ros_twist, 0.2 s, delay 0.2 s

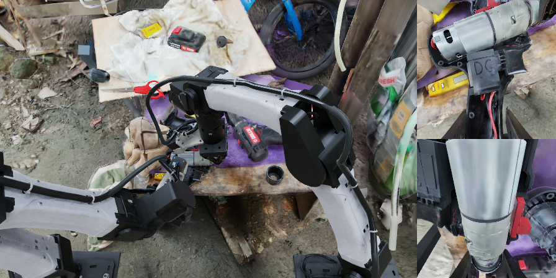R 292 -16 55, -2 -13 -99, 100 3 -3, 34. L 192 85 28, 64 -21 -73, -36 -93 -4, 43. Camera -117 -1 730, 56 1 -83, 2 -100 0

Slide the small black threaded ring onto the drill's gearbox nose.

right_twist: {linear: {x: -0.001, y: 0.009, z: -0.001}, angular: {x: -0.10, y: 0.00, z: 0.01}}
right_gripper: {position: 0.000}
left_twist: {linear: {x: 0.000, y: 0.000, z: 0.000}, angular: {x: 0.00, y: 0.00, z: 0.00}}
left_gripper: {position: 0.000}
